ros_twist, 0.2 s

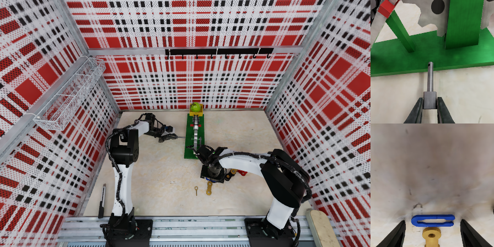R 219 -81 17, -1 -1 -100, -26 -97 1, 70. L 474 128 47, 6 -87 -48, -97 7 -25, 18. Camera -50 52 806, 64 0 -77, -1 -100 -1

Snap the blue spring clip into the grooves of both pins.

right_twist: {linear: {x: 0.002, y: -0.004, z: -0.008}, angular: {x: 0.00, y: 0.00, z: 0.00}}
right_gripper: {position: 0.070}
left_twist: {linear: {x: 0.000, y: 0.000, z: 0.000}, angular: {x: 0.00, y: 0.00, z: 0.00}}
left_gripper: {position: 0.003}
